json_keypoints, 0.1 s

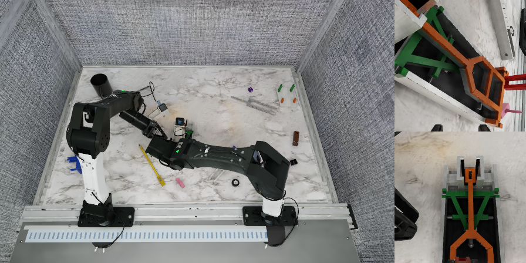R 257 38 114, 70 1 -71, -4 -100 -5, 13. L 306 104 65, -32 -78 -54, -62 -25 74, 28. Camera -144 -15 923, 48 -2 -87, -1 -100 2
{"right": {"points": [172.8, 36.4, 199.3, 257.7, 54.2, 114.7, 256.5, 21.4, 113.0]}, "left": {"points": [343.8, 197.8, 129.3, 290.9, 97.8, 82.7, 320.7, 109.9, 47.4]}}

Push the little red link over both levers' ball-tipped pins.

{"right": {"points": [171.5, 34.4, 186.9, 256.5, 39.8, 101.8, 255.4, 19.8, 101.8]}, "left": {"points": [339.9, 196.0, 128.6, 277.5, 99.5, 86.4, 301.7, 113.3, 46.9]}}
